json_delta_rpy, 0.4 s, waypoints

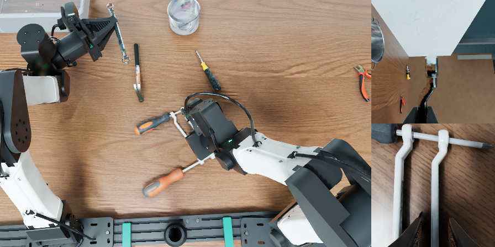R 251 -56 17, 42 30 -86, 57 -82 -1, 25. L 475 149 184, 61 -80 0, 0 1 100, 8. Camera -19 -32 841, 34 1 -94, -1 -100 -2

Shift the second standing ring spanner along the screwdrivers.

{"right": {"position": {"x": 5.8, "y": 3.8, "z": 47.7}, "rotation": {"roll": 2.8, "pitch": 2.4, "yaw": 0.1}, "grip": 0.26}, "left": {"grip": 0.00}}
